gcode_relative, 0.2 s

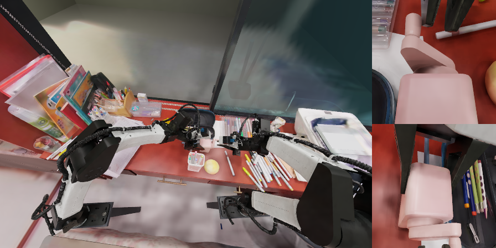R 257 -256 96, 32 75 -58, 93 -14 33, 13. L 274 -179 54, -14 -81 -57, -99 16 1, 49. Camera 17 -62 637, 55 -6 -83, -5 -100 4

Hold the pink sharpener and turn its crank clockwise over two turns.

T1 G91 G1 X8.6 Y-2.2 Z-6.0 A0.5 B1.6 C-0.1 S12.2
T2 G91 G1 X0.0 Y0.0 Z0.0 A0.0 B0.0 C0.0 S36.6
